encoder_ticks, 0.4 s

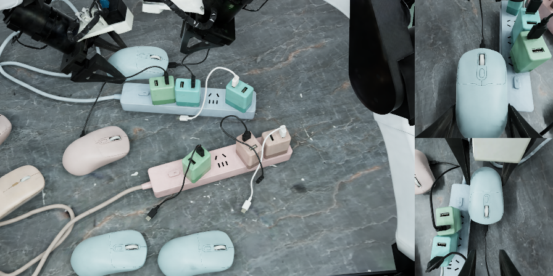R joints 24 127 107 -52 -26 -57, 421 -26 108, 7 52 -85, 100 -8 3, 25. L joints -11 137 105 -54 48 83, 433 93 47, -10 -74 -67, -99 11 3, 64. Camera -119 -12 724, 50 -4 -87, -9 -100 0
2326,3488,3266,1455,1748,1405,25,1923,3612,3244,1429,2594,2993,64

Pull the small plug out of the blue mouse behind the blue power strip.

2326,3488,3266,1455,1748,1405,26,1927,3575,3230,1431,2654,2994,23
